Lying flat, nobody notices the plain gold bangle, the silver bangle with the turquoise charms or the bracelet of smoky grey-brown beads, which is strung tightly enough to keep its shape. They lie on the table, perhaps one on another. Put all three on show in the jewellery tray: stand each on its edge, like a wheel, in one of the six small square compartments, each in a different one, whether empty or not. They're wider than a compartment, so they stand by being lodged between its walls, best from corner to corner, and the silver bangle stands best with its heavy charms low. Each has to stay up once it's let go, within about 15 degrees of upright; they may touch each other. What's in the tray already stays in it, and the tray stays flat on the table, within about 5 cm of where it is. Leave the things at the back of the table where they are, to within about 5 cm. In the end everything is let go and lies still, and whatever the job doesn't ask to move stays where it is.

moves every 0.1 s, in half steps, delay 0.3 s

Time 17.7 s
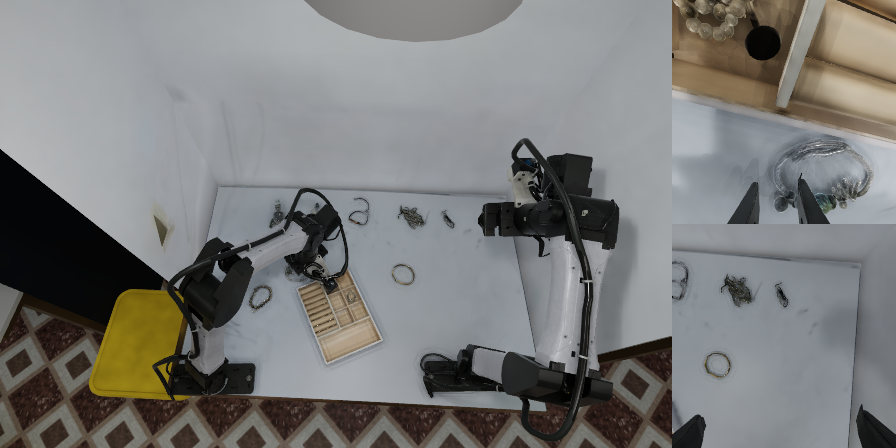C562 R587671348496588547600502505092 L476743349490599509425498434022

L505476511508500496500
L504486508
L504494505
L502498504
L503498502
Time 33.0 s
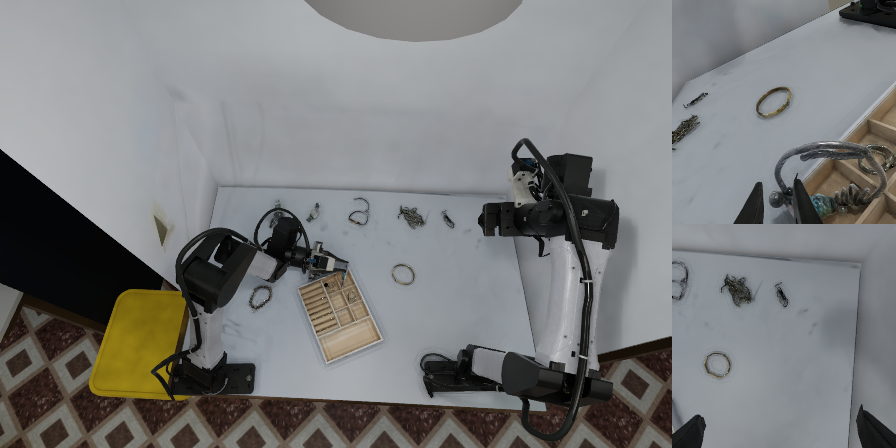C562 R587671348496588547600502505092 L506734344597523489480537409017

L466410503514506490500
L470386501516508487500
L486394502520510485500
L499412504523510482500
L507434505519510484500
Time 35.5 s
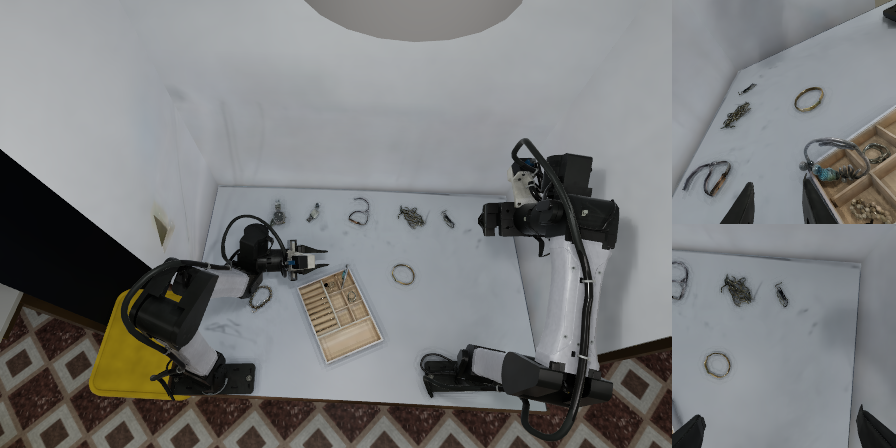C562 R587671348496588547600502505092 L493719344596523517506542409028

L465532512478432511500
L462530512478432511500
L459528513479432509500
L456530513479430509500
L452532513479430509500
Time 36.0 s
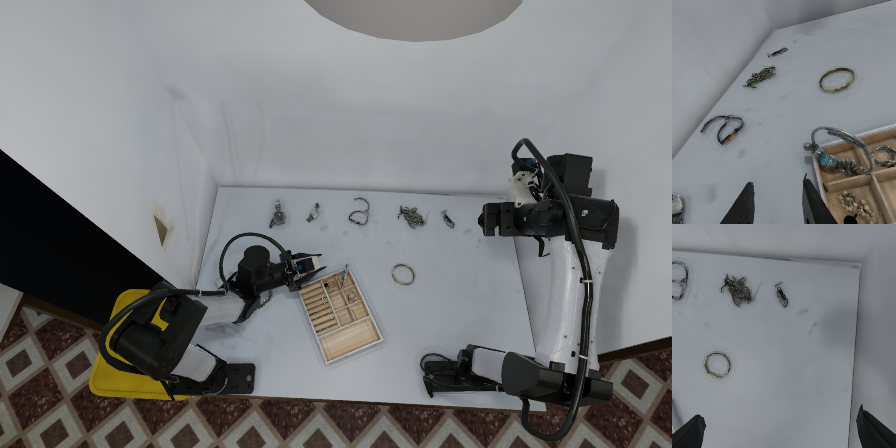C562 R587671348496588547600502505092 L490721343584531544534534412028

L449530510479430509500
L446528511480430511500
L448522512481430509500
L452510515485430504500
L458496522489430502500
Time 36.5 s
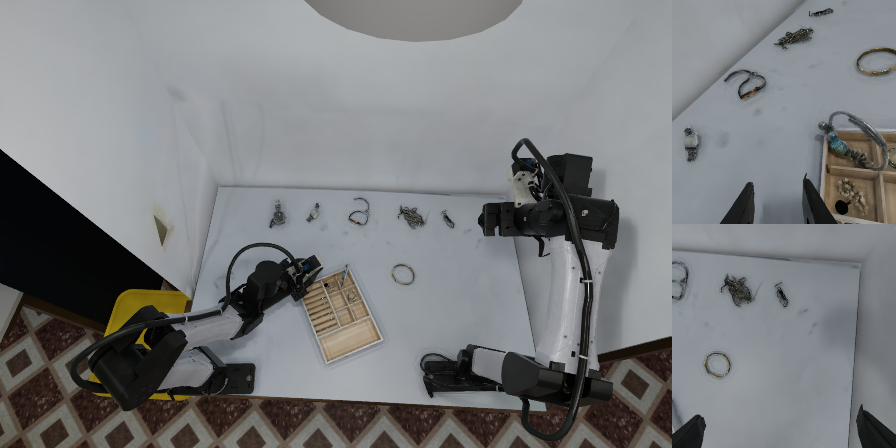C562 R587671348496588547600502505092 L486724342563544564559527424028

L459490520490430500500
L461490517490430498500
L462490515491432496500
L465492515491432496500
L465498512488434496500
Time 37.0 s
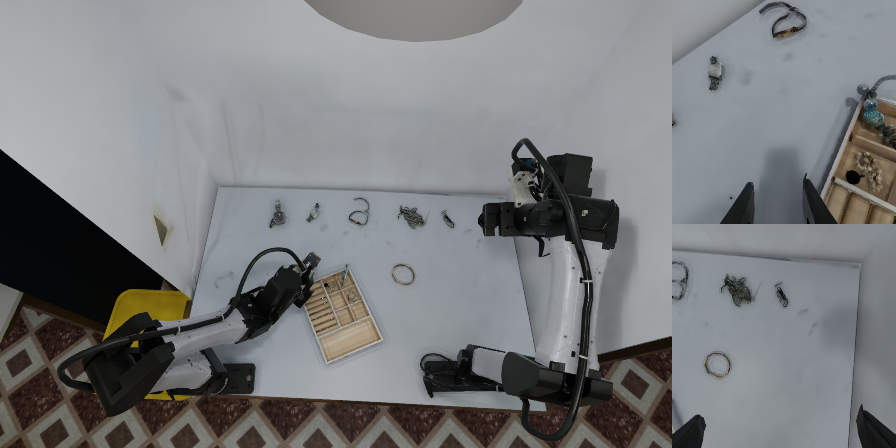C562 R587671348496588547600502505092 L479729341533560573580524444028

L469502510489436495500
L473500508489438492500
L475502507489438492500
L478502507489440492500
L480504508490440490500
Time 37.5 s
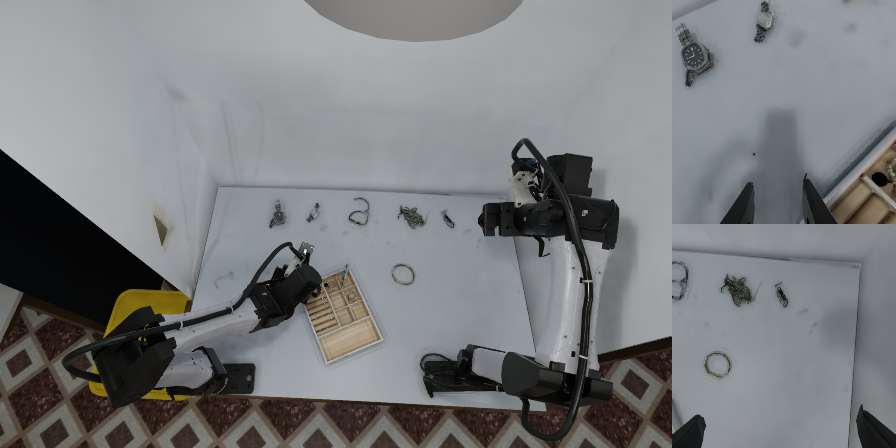C562 R587671348496588547600502505092 L473728340505571570594521473028

L478506507488442489500
L479510505487442491500
L478514504484442488500
L482516502485444487500
L482518502483446486500
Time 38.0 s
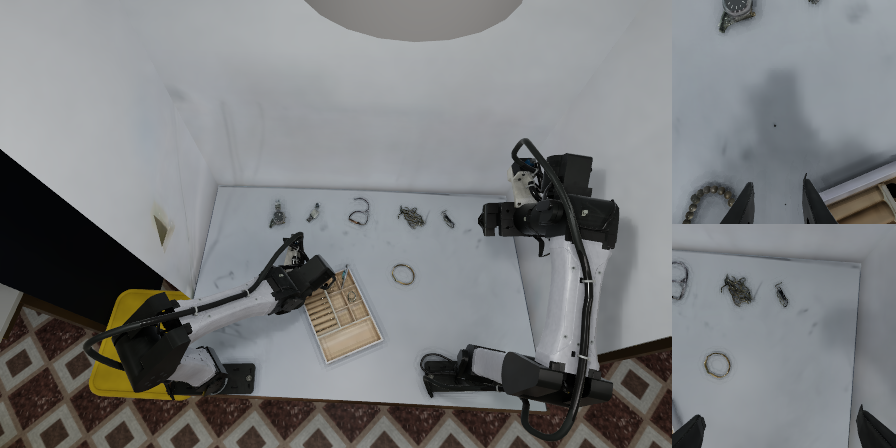C562 R587671348496588547600502505092 L468728339484581557598517502028

L483518500482448485500
L484520498479448485500
L483520496479450485500
L486522495480450483500
L485524494478452482500
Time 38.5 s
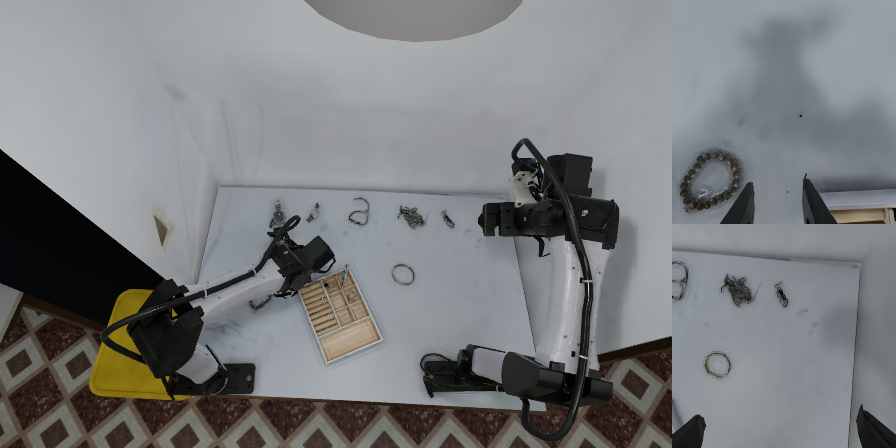C562 R587671348496588547600502505092 L464728338476590538594511533028

L485524494478452482500
L483524493477454481500
L484524491478454479500
L484524491478456479500
L487522491479456478500
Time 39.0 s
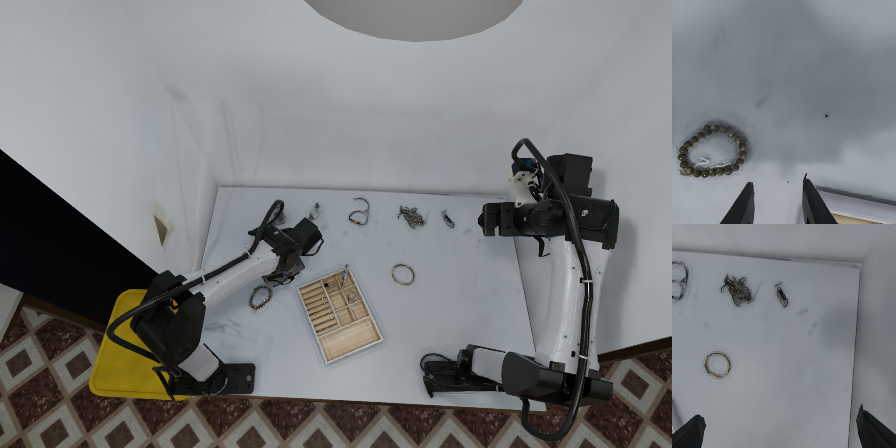C562 R587671348496588547600502505092 L460730337481597517581506559028

L485522490477456477500
L486522488478458475500
L484524484480458473500
L484526481479460471500
L483526476479460471500
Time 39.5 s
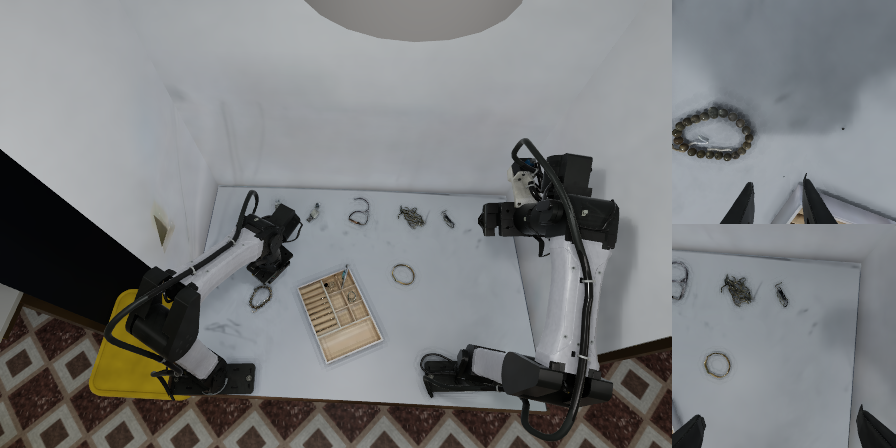C562 R587671348496588547600502505092 L457731337496600502561501579028

L485520480483460468500
L488520479486460468500
L494516481489472478500
L495518479488476479500
L494518481490474476500
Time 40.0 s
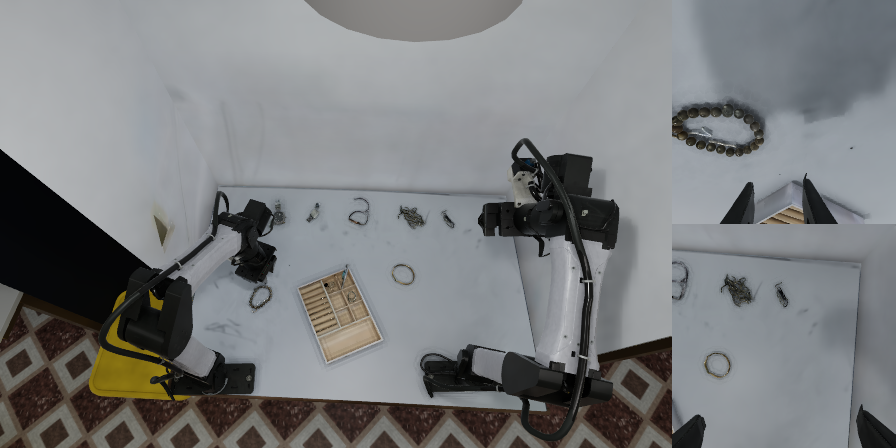C562 R587671348496588547600502505092 L453733336518598494538499593028

L490520483491474479500
L491520481491478481500
L494522481491480481500
L494522481490484486500
L498518482490490493500
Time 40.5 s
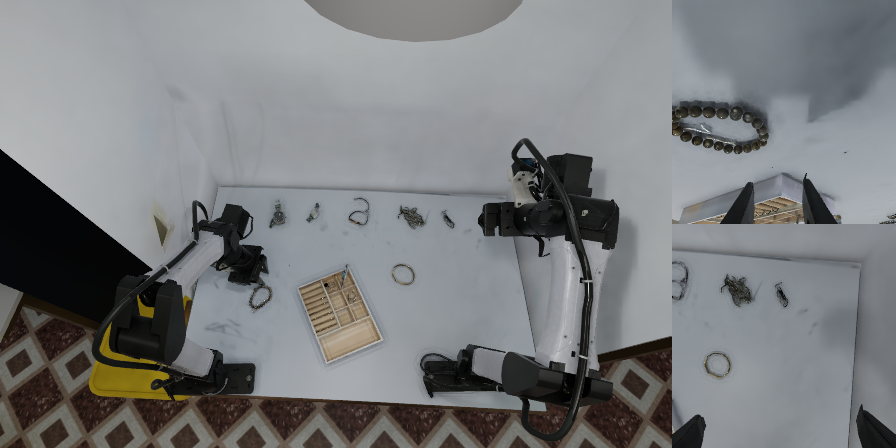C562 R587671348496588547600502505092 L451734336535594496521496598028

L500516486492494497500
L498516486493496500500
L496516485493496503500
L496518485493496503500
L495514489495496504500
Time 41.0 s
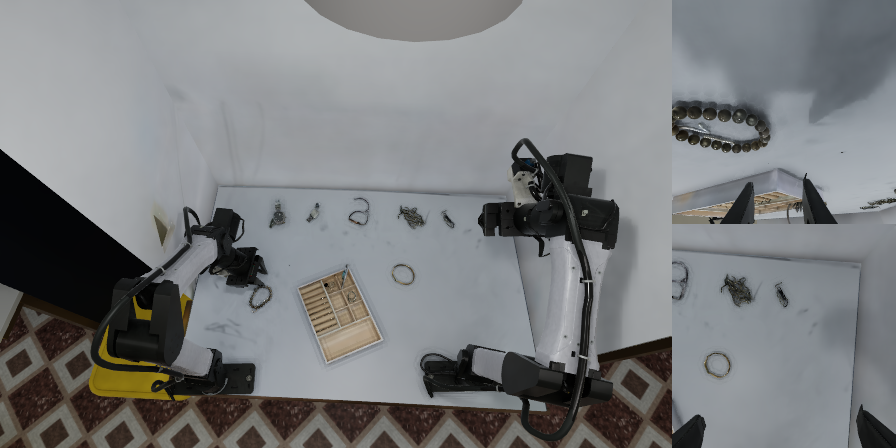C562 R587671348496588547600502505092 L450735335543590498514496599028

L496510495
L497506498
L497504498
L497504498
L498504499
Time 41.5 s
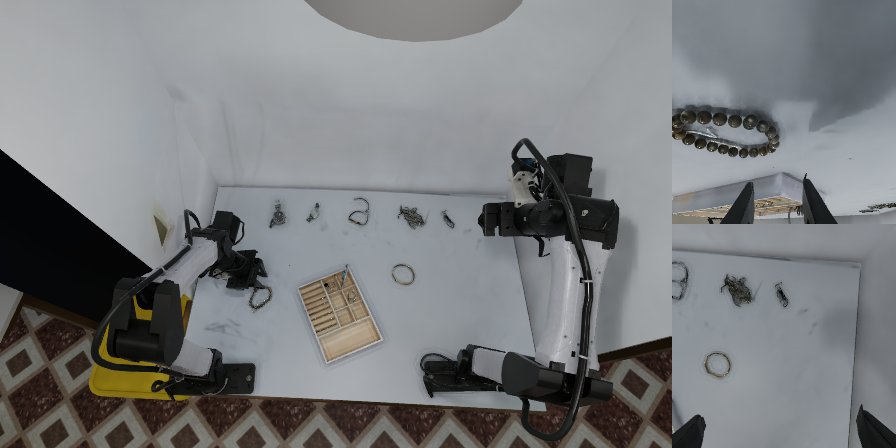C562 R587671348496588547600502505092 L450736334543590496512498599028

hold
hold
hold
hold
L503510495
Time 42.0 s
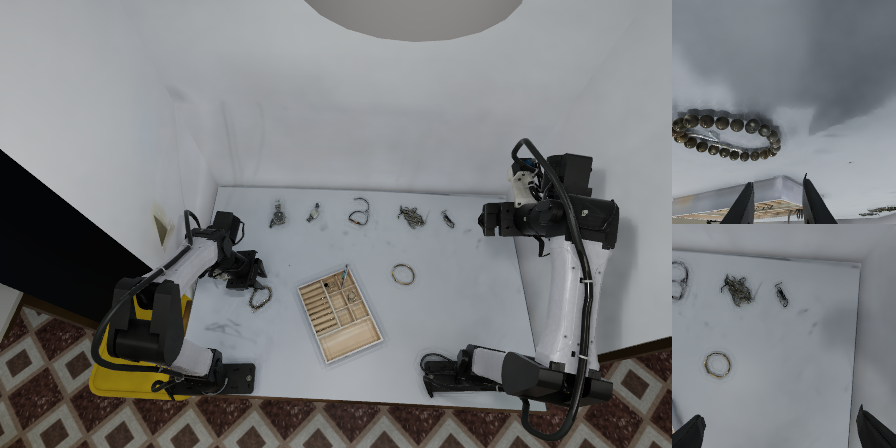C562 R587671348496588547600502505092 L450737333542591496512499599028

L510518490
L508514489
L507514490
L506516495
L506514495
L505516493
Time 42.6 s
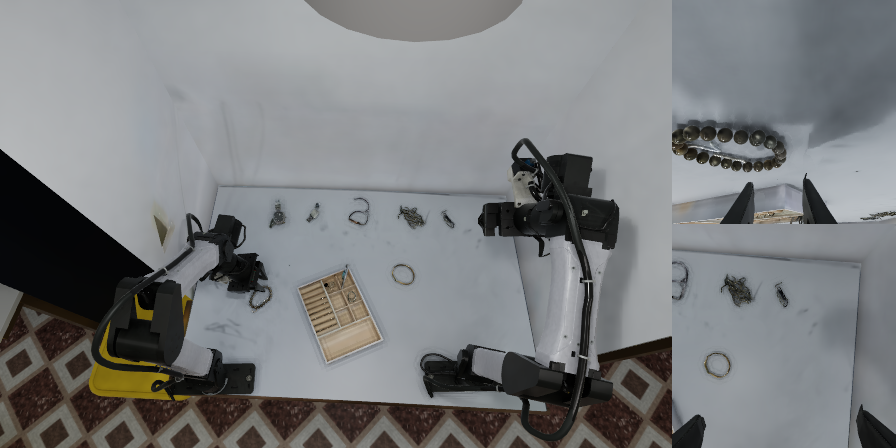C562 R587671348496588547600502505092 L450739332542591497511499599028

L504518498
L502516497
L503516495
L502516497
L504516498
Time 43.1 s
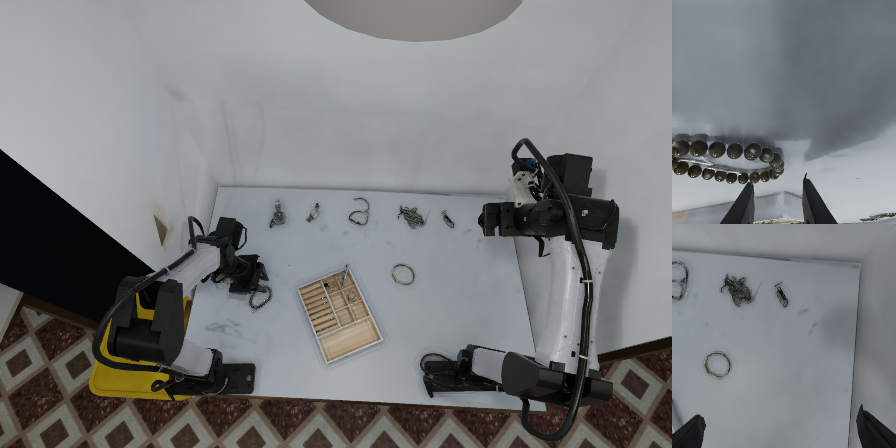C562 R587671348496588547600502505092 L450741333542591498511497599028

L504514498
L502512497
L503508495
L503508495
L503506495
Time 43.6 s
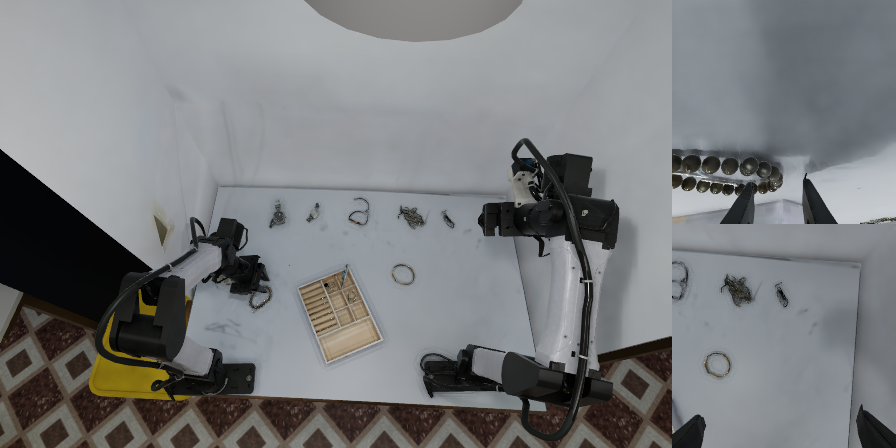C562 R587671348496588547600502505092 L450743333542591498511497599028

L503506495
L502506497
L502504497
hold
hold
hold
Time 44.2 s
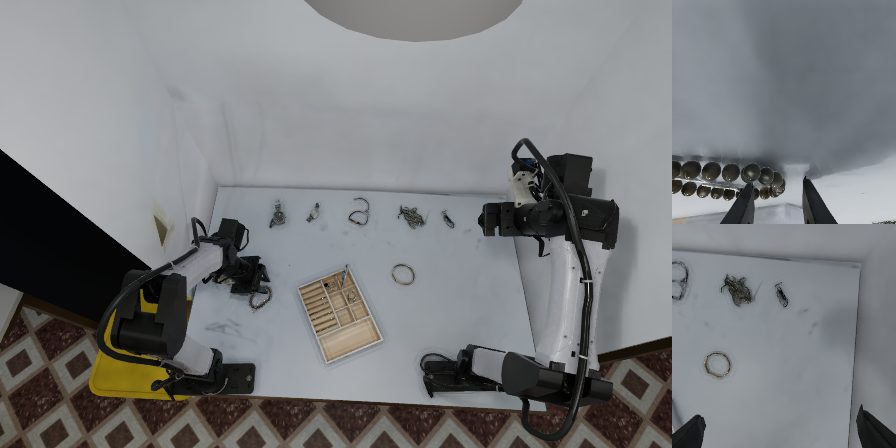C562 R587671348496588547600502505092 L451744333542591497511499599028

L500500500500502500473
L502500501500502500473
L500500500498502499491
L500500500500502500492
L499500502500502500492
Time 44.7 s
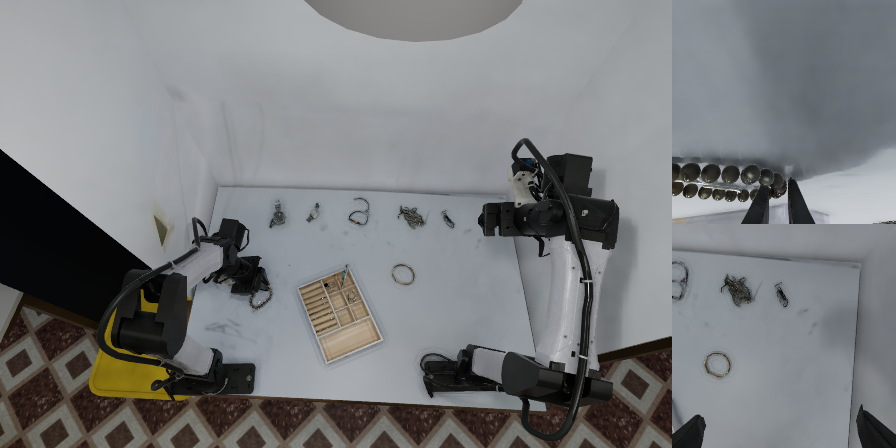C562 R587671348496588547600502505092 L451744333542591497511499599009

L499500502500500500492
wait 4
L501480508
L502462514
L503436520
L505418528508500499493
L504412522511500498493
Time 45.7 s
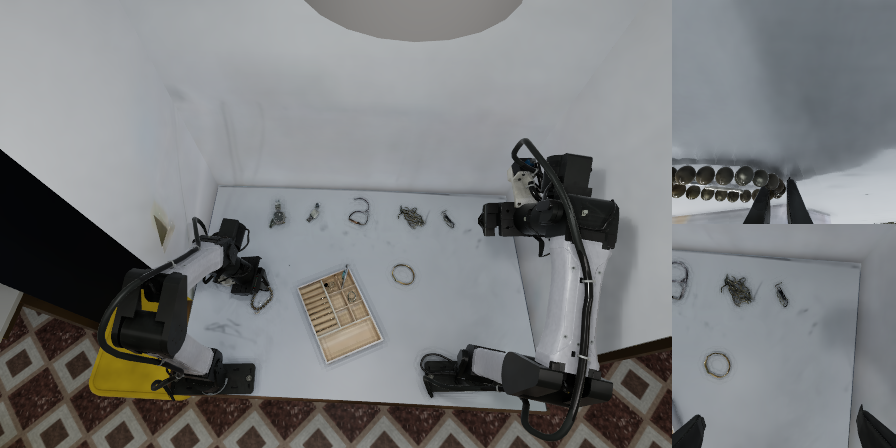C562 R587671348496588547600502505092 L451744332542591494511501599009

L503410520517500497493
L502434514517500497493
L502456514514500498493
L502472511511500498493
L504476512511500498493
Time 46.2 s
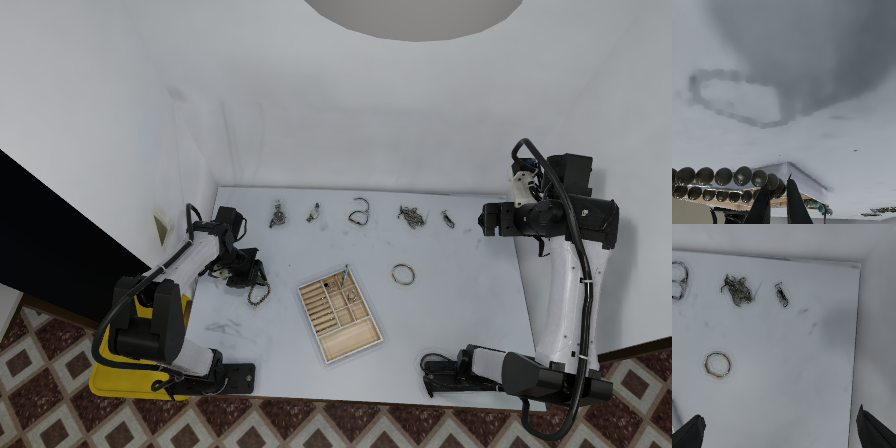C562 R587671348496588547600502505092 L451732332542591492511504599009

L502476514511500498493
L502476514511500498493
L502478511508500499493
L503486507506500499493
L500494503
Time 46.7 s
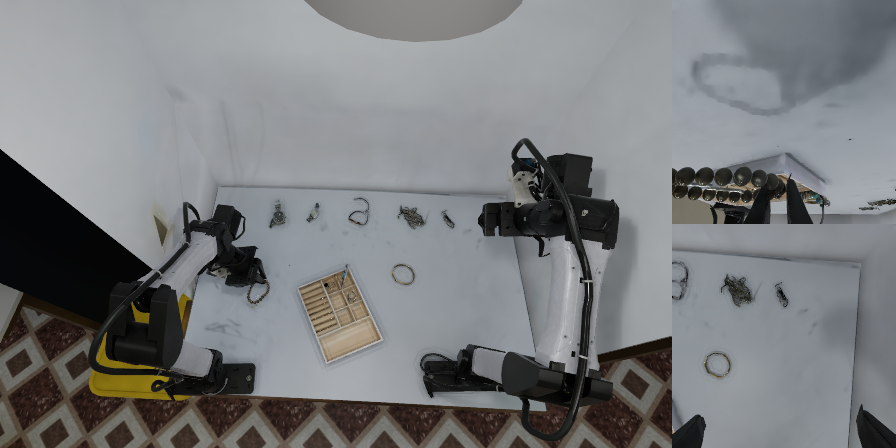C562 R587671348496588547600502505092 L451730333542591494511502599009

hold
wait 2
L512490496508506503493
L522480493515512506493
L531478490526520508493
L532486489530522514493
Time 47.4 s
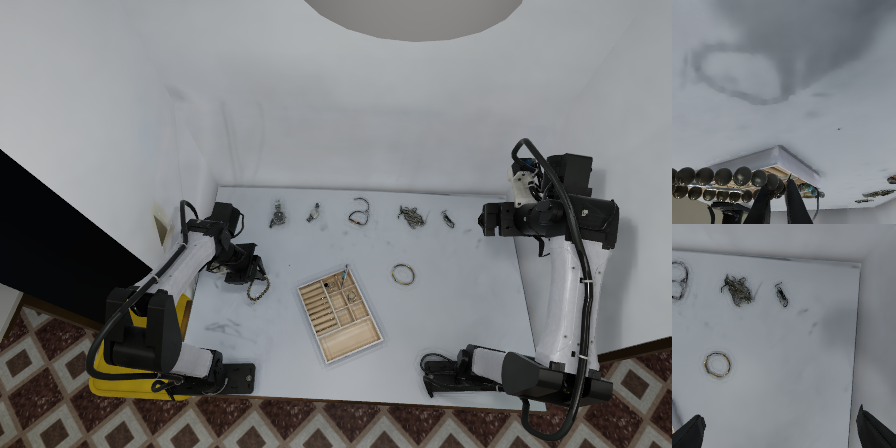C562 R587671348496588547600502505092 L451728334542591497512498599009

L532500486532522517493
L526512477528522520493
L521518478527520521493
L521518481529518521493
L522518483531518522493
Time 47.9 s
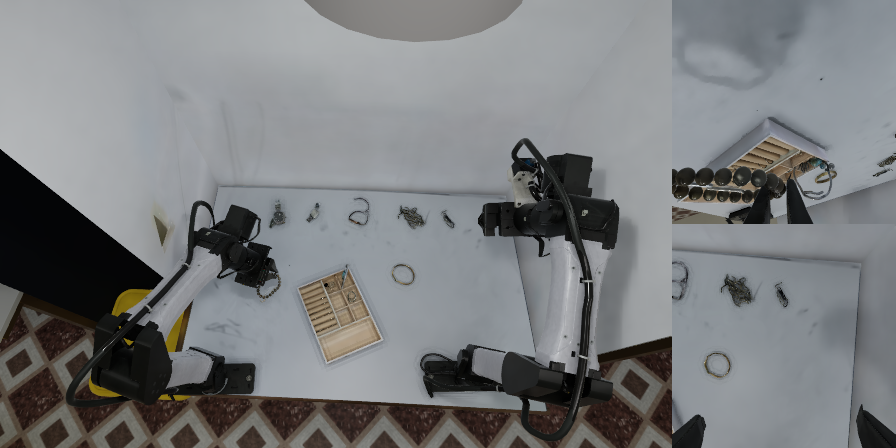C562 R587671348496588547600502505092 L461721333540591510530477593009

L520520482531518522493
L519520487533518523493
L518522488533518523493
L517522490534518524493
L517522490536518525493
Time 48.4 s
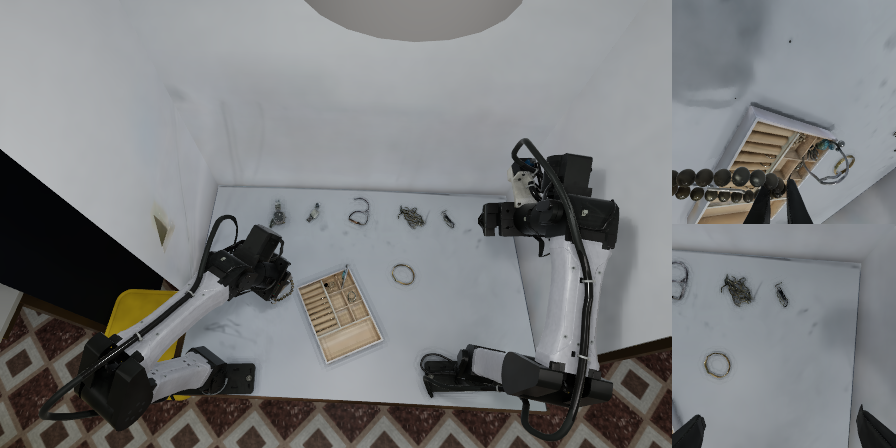C562 R587671348496588547600502505092 L470719330536590526549458576009

L516522492536518525493
L515522493538518527493
L513522495539520528493
L515522496540520526493
L514522498540520526493
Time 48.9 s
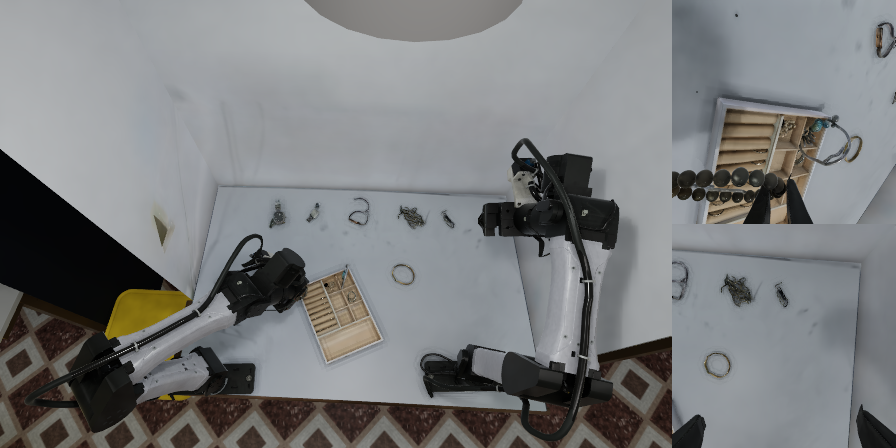C562 R587671348496588547600502505092 L480719326535584541565447555008

L514526498541520529493
L512530496540520530493
L512534496541520532493
L511536498541520532493
L511536498543522533493
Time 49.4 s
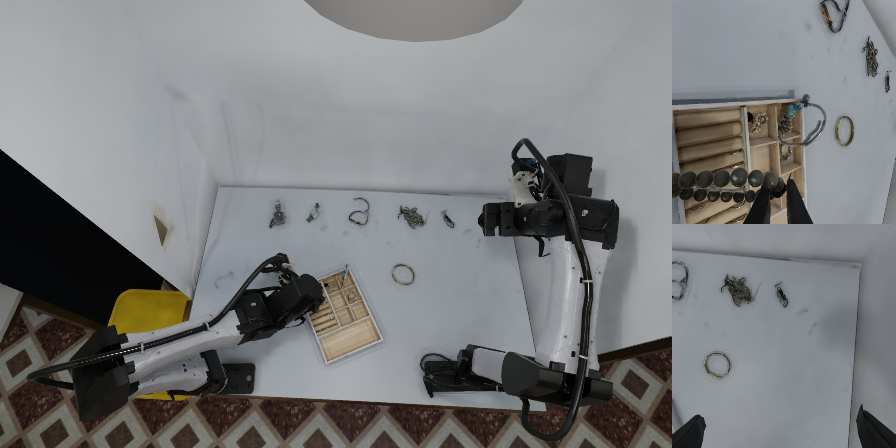C562 R587671348496588547600502505092 L489718324538573556576440526008

L511538498543522536493
L511540495543522536493
L511542495543522536493
L509544494542520537493
L496542499530512534493
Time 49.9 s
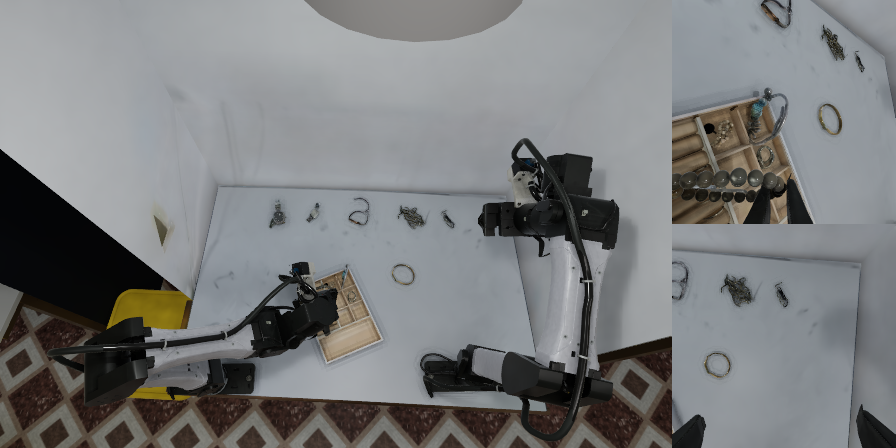C562 R587671348496588547600502505092 L499719322545559567582443496008

L493542500529512532493
L494538501529512528493
L498542496528512527493
L487546498520508527493
L484544498516504526493
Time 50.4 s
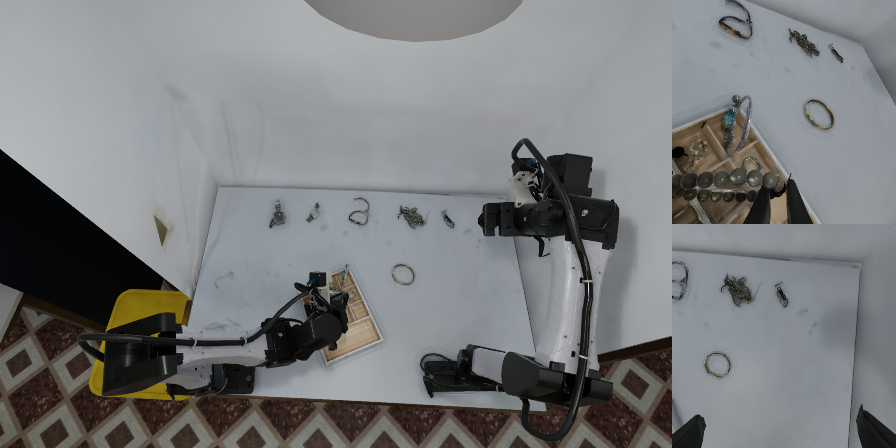C562 R587671348496588547600502505092 L505720321550547573584453473008

L483542500514504522493
L487544498513504519493
L486548500513504519493
L487550498512504521493
L481544499509502519493
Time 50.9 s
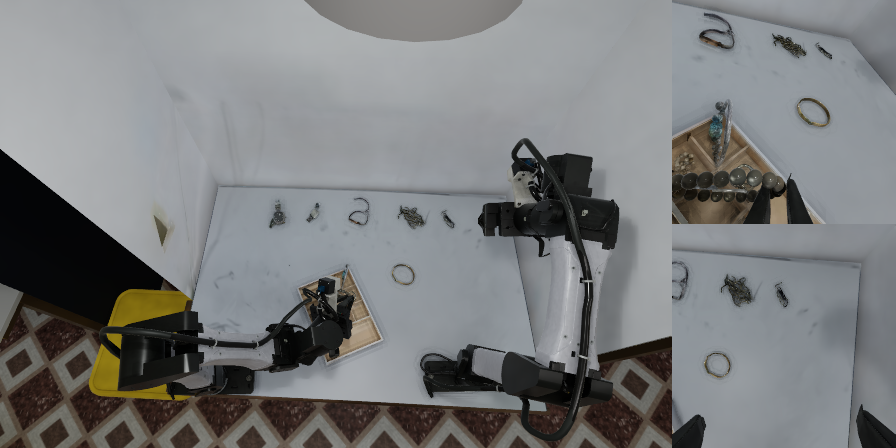C562 R587671348496588547600502505092 L508722320552541575584462462008

L478536499506500516493
L477532501502498514493
L478530499502498514493
L478530499502496511493
L480530501502496511493
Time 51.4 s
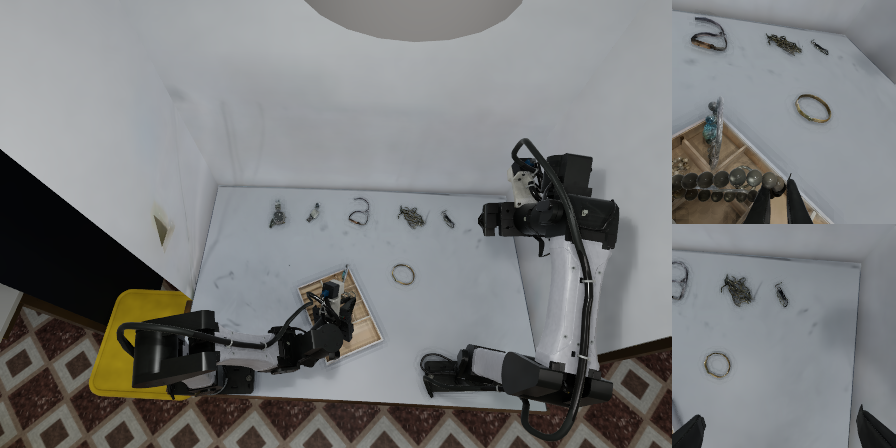C562 R587671348496588547600502505092 L509725320554539575584467457008

L482524502500496510493
L489512502
L494506501
L496504499
L497504500
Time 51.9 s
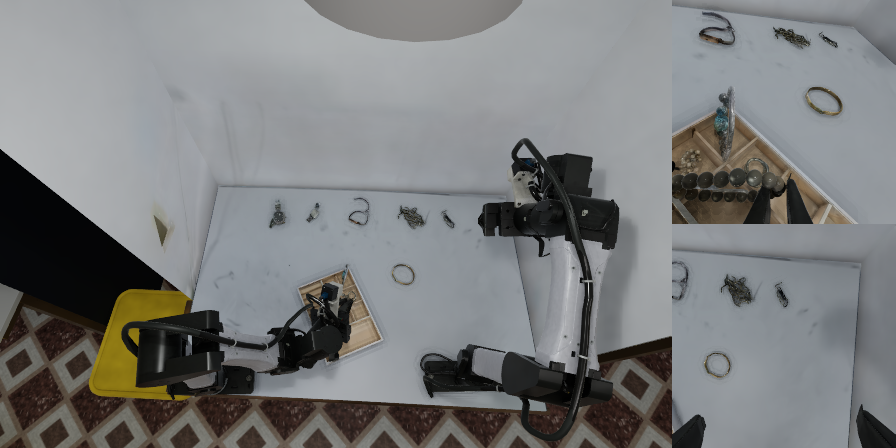C562 R587671348496588547600502505092 L507728320551541576586471458008

hold
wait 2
L500510500500500503493
L503516500501500506493
L503518500
L506512499502500501493
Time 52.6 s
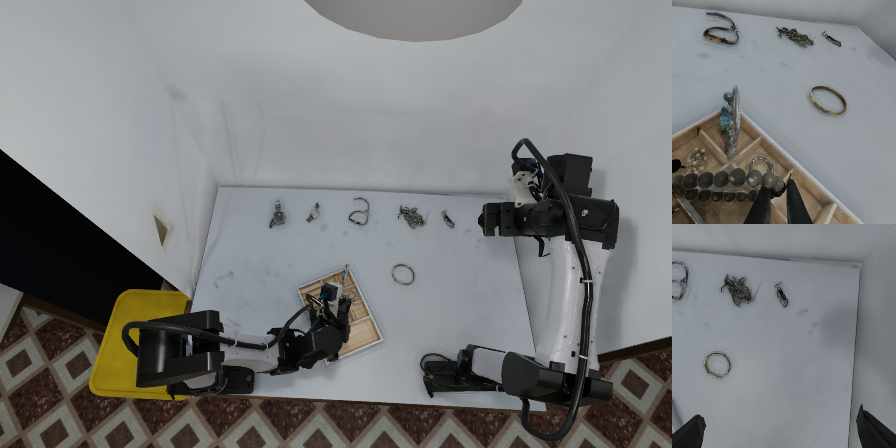C562 R587671348496588547600502505092 L507728320550541576587472458008

L506508502502498501493
L504508501
L506506502
L508502503
L509500501
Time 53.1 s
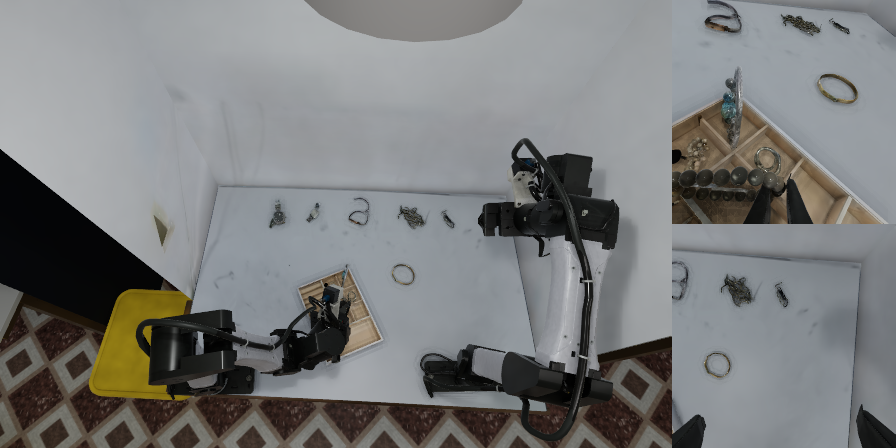C562 R587671348496588547600502505092 L506733320548544576588476459008

L506496502
L506494502
L506492502
L506494502
L506494502
